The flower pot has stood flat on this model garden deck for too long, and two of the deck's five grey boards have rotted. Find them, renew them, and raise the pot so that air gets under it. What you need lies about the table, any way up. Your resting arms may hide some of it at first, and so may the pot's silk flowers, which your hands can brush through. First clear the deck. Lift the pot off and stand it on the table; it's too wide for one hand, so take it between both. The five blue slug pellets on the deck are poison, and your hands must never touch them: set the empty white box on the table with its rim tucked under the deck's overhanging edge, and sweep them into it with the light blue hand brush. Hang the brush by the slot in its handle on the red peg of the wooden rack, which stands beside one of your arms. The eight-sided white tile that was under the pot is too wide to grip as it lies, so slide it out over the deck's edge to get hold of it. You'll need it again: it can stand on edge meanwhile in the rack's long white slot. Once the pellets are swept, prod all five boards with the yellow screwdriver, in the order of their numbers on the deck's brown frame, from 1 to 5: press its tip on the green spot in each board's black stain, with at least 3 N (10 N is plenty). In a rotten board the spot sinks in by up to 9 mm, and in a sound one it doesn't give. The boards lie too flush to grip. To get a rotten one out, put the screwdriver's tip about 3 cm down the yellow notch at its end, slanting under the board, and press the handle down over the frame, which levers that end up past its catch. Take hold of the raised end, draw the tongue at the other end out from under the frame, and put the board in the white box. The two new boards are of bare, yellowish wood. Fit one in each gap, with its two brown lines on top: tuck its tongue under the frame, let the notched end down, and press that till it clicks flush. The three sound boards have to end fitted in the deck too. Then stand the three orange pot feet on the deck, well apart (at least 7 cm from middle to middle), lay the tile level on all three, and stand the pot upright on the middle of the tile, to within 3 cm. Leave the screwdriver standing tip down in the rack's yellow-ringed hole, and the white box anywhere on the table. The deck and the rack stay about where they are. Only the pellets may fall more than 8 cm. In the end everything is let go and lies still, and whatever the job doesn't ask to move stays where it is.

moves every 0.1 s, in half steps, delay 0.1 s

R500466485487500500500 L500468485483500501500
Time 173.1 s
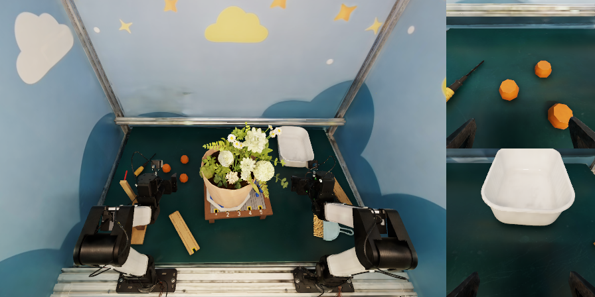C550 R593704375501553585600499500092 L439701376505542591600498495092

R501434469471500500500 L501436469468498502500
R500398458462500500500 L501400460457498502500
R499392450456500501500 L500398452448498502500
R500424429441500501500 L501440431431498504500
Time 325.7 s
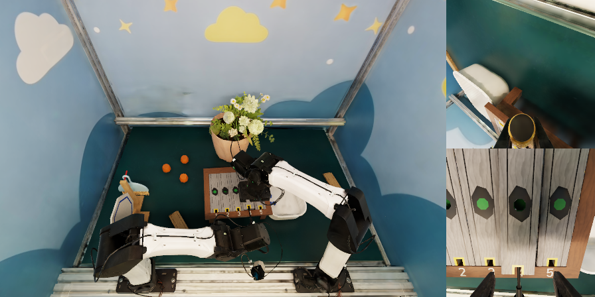C550 R530690341499599511600500508061 L533698308549579538419557486019

R499504507
R500502504
hold
hold
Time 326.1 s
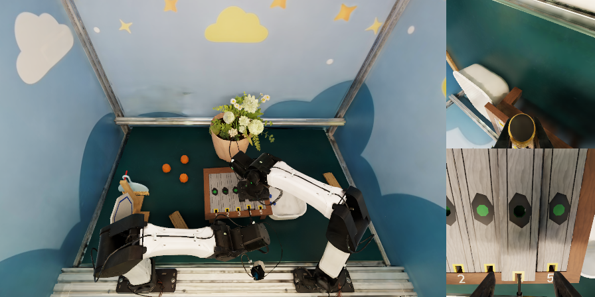C550 R530690342501599513600498508061 L533698308549579538419557486019

hold
hold
R498516496499498503500
R497528493
R497530493
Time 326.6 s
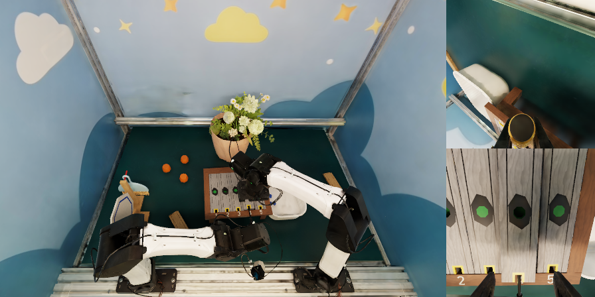C550 R530692342501599513600498508061 L533698308549579538419557486019

R493524494498498505500
R490518498499500507500
R492518497498500505500
R494516496
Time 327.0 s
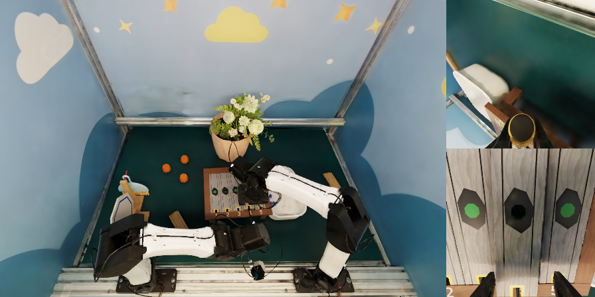C550 R530696341501599513600498508061 L533698308549579538419557486019

R493516499
R495518498
R494514496
R496510495
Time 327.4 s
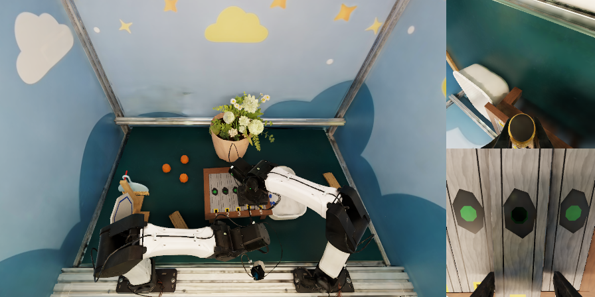C550 R530698341501599513600498508061 L533698308549579538419557486019

R496506495
R496504495
R497504495497500504460
R497504495497500504460
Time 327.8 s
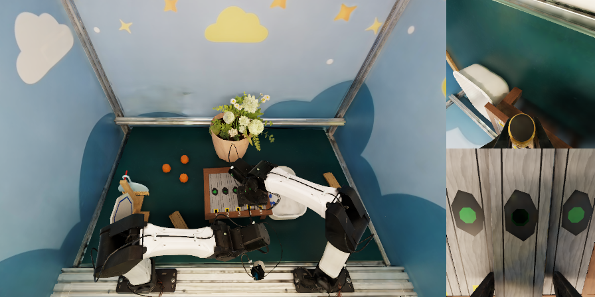C550 R529699341500599513600499508052 L533698308549579538419557486019

R499504494496500502460
R502502495498500501460
R502502495498500501460
R503496496494500501490
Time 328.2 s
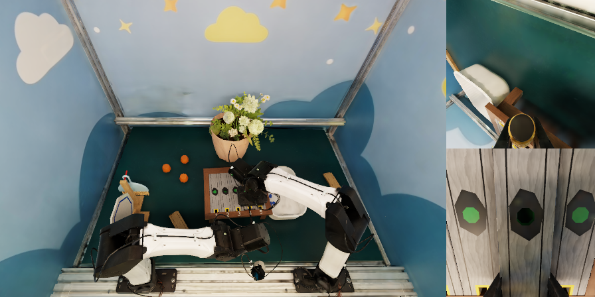C550 R529699341499599513600500508043 L533698308549578538419557486019

R503488496491500500490
R503488496491500500490
R500488496491498500490
R500490496493498499490
R502492495495498498490
R502492495495498498490
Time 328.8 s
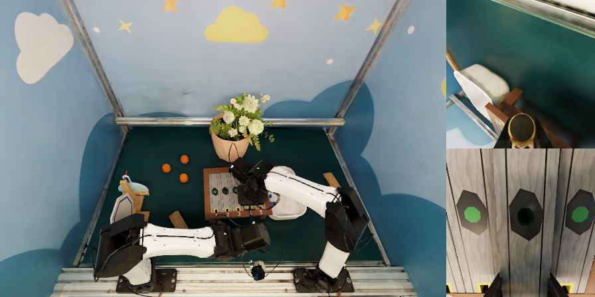C550 R529699341499599512600500508043 L533698308549578538419557486019

R503492496495498498490
R503494496
R501496497
hold
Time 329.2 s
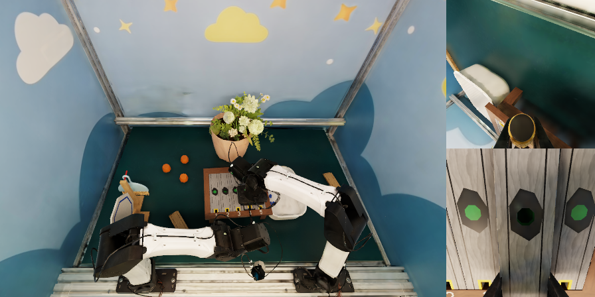C550 R529698341499599510600500508043 L533698308549578538419557486019

hold
hold
hold
L502492477499498487490
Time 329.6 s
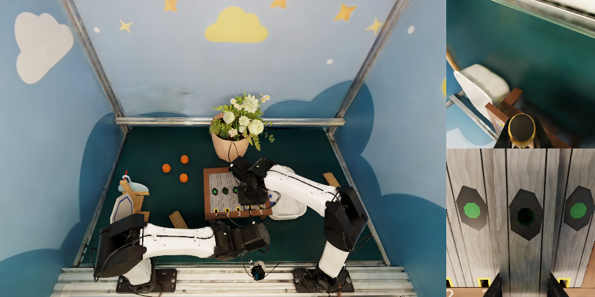C550 R529698340500600510600500508043 L533698308549578538419557486019

L505484454495498476490
L505476436493496466490
L506468433489492461490
R501500488 L508446456484486457490
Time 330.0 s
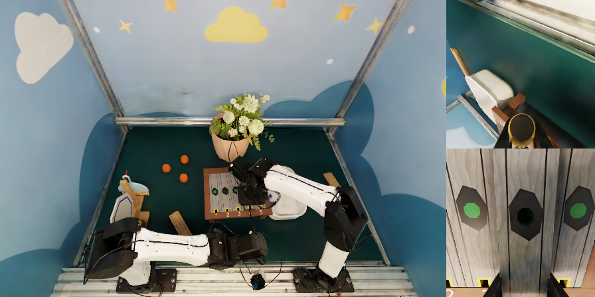C550 R529698340500600509600500508043 L534696300557574536424564487019

R502498477 L507428477479484455490
R503498479 L505444496482486466490
R505494473 L503448496481488469490
R504490467 L502460495481490474490
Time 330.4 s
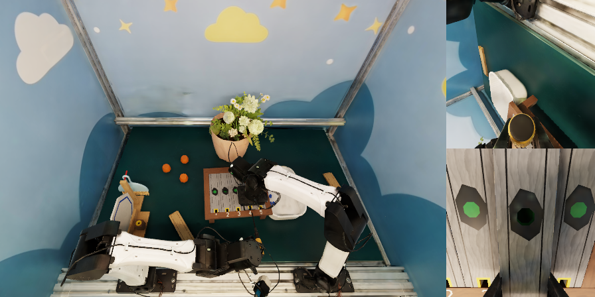C550 R529698340500600510600499509043 L535685295569564534439577479019

R505486464 L499460494479492474490
R506486471 L499470494484494479490
R505478478 L500486496487496486490
R504470485 L501502497492498493490
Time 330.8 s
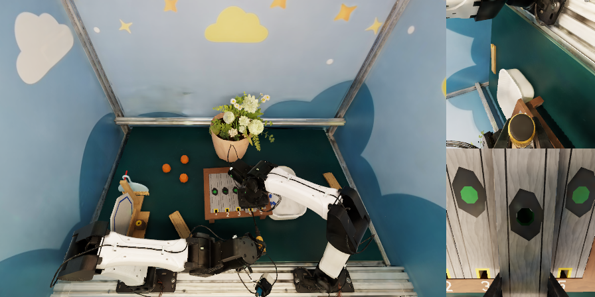C550 R529697337501600508600499508043 L535678295574558533449581472019

R503464492506502504490 L499508498494500496490
R498458501509502505490 L499508498494500496490
R496452506511502506490 L499508498494500496490
R497450508514502507490 L500504500
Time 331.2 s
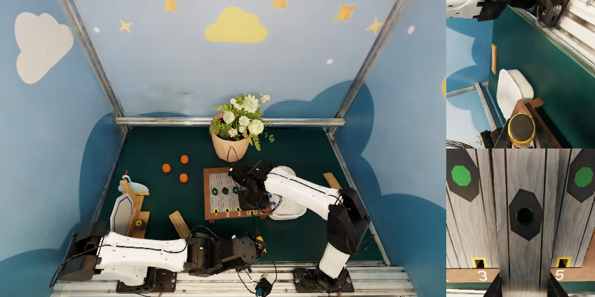C550 R530697334502600504600498509043 L535678295574558533450581471019

R497452508514502507490
R497454508514502507490 L503496501
R495458509514502507490
R495464509514502507490
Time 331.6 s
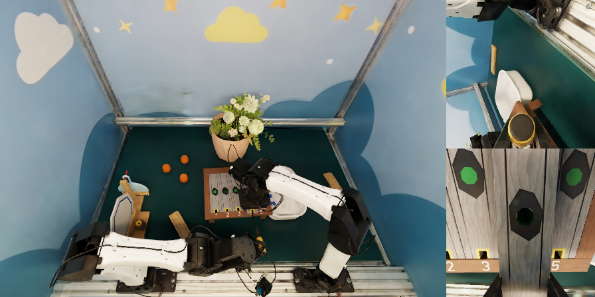C550 R530694334502600504600498509043 L535679295575558532451581469019

R495470509514502507490
R494470511514502507490
R494470511514502507490
R494470511514502507490
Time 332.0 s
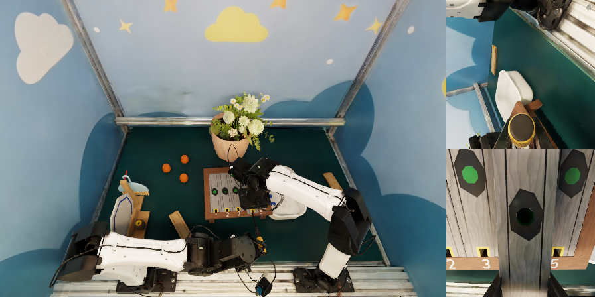C550 R530693334502600504600498509043 L535679295576557532451581469019

R494474511513502505490
R496482511511502504490
R498494510507502501490
R499502507
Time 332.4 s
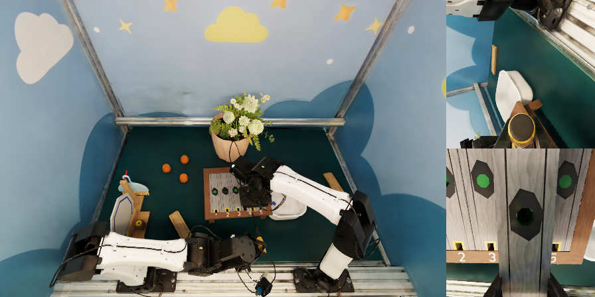C550 R530689334499600509600500509043 L535679295575557532451581469019

R498504505
R497504504
R498504501
R500504500
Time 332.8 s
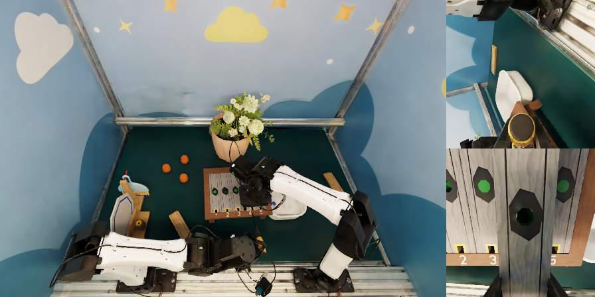C550 R530689335499599511600500508043 L535679295575557532451581469019

R502504499
R501504497
R501504497
R501504497
R501504497
R501504497
R501504497
R530494504
R559486508
R582476510
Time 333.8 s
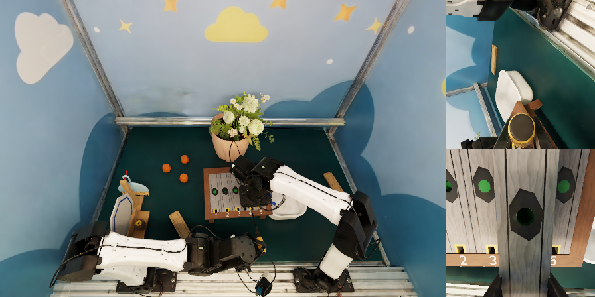C550 R530689335499599511600500508043 L535679295575557532451581469019

R566474509
R566480504 L492486511491498500490
R572494502496494497490 L483472521481498498490
R589500502496494497490 L478458528471496496490
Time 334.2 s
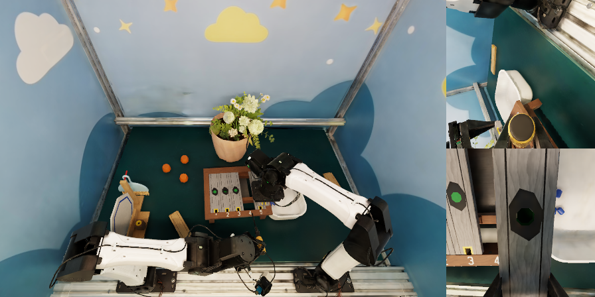C550 R540685339499599513600501506043 L535679295575558532451581468019

R570496503 L487458515475498494490
R565498503500492500490 L492456506472502491490
R566504504500490500490 L492460506468502493490
R580510507498492501490 L485458516464502493490
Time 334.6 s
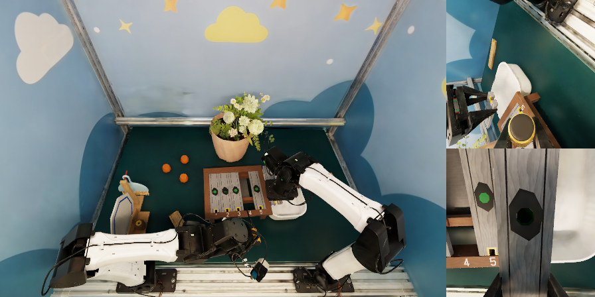C550 R554686340501599512600499505043 L530675301575560528454577456019

R562506509499494503490 L493460508472502493490
R553512510502492504490 L492460502472504491490
R553522510502490504490 L490464502467504491490
R568530513502490504490 L485460511463502491490
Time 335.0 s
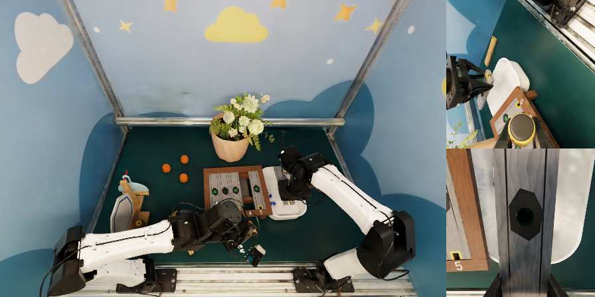C550 R565687341502599511600497504043 L528671306576561523457573447019

R552520513502492504490 L491462509472502491490
R520506510504490505490 L487456506464504490490
R495496509505490506490 L481452511457504489490
R492496506505492506490 L474448525448502487490
